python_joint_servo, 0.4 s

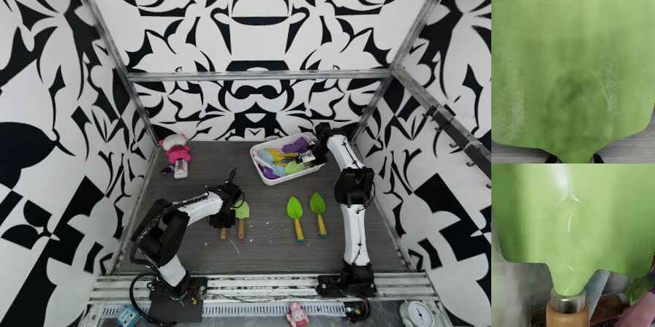R joints 2 145 140 -72 -6 -107, 541 -270 67, 21 12 -97, 92 31 24, 38. L joints -34 97 55 -46 -2 -34, 235 154 18, 3 2 -100, 0 -100 -2, 22. Camera -120 64 884, 63 -1 -78, -1 -100 0
right.servo_j([0.036, 2.538, 2.445, -1.257, -0.113, -1.864])
right.gripper.move(0.038)
left.servo_j([-0.598, 1.685, 0.957, -0.806, -0.028, -0.588])
left.gripper.move(0.022)

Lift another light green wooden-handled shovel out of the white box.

right.servo_j([0.038, 2.543, 2.429, -1.259, -0.124, -1.860])
left.servo_j([-0.598, 1.685, 0.957, -0.806, -0.027, -0.588])
left.gripper.move(0.000)
